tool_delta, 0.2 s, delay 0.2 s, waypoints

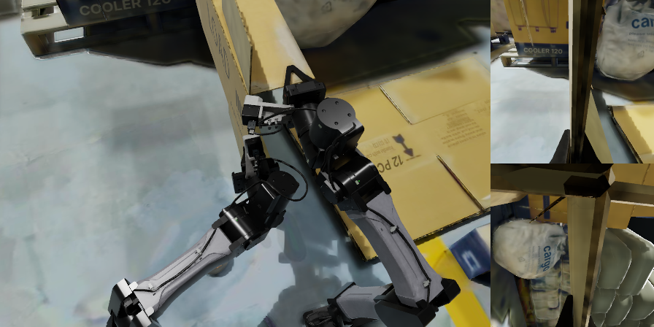R 88 504 511, -22 -6 97, -7 -99 -8, 4. L 6 712 472, -23 13 96, 97 -3 23, 8. Camera 1061, 0 85 52, 100 0 0

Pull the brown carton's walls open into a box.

R506483499501501503496 L490442494508499523511
